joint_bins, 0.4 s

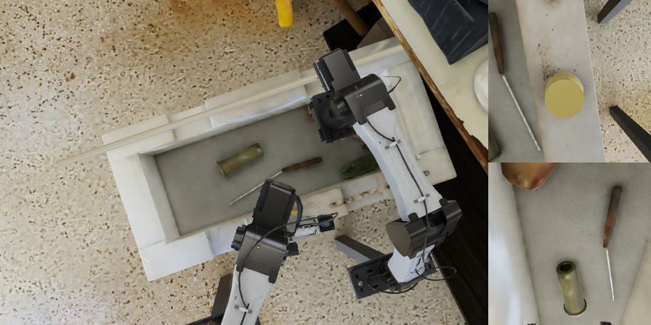R joints 7 120 117 -86 -10 98, 396 -151 342, -1 18 -98, -100 1 2, 37. L joints -38 92 87 -77 17 59, 215 0 377, -8 -30 -95, -99 16 3, 65. Camera 321 51 1313, 5 -2 -100, -33 -95 0

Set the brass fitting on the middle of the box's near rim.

128 128 128 128 128 128 102 128 128 128 128 128 129 179
